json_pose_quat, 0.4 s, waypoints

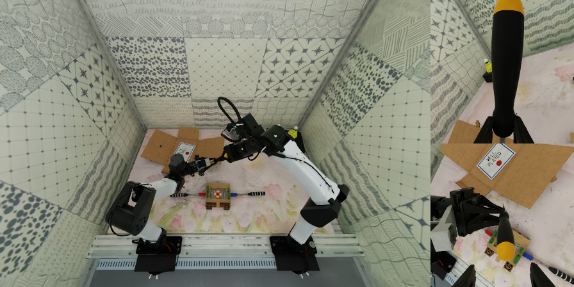R 289 -8 317, 33 45 -83, 48 -84 -27, 53. L 328 56 207, 34 -94 -2, -83 -29 -48, 20. Camera -94 53 859, 63 0 -77, 0 -100 0
{"right": {"position": [0.289, -0.008, 0.317], "rotation": [0.194, -0.933, -0.211, -0.218], "gripper": 0.053}, "left": {"position": [0.328, 0.056, 0.207], "rotation": [0.250, 0.465, -0.542, 0.654], "gripper": 0.020}}

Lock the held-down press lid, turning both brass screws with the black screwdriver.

{"right": {"position": [0.292, -0.006, 0.313], "rotation": [0.193, -0.934, -0.210, -0.217], "gripper": 0.052}, "left": {"position": [0.330, 0.056, 0.208], "rotation": [0.245, 0.465, -0.538, 0.658], "gripper": 0.007}}
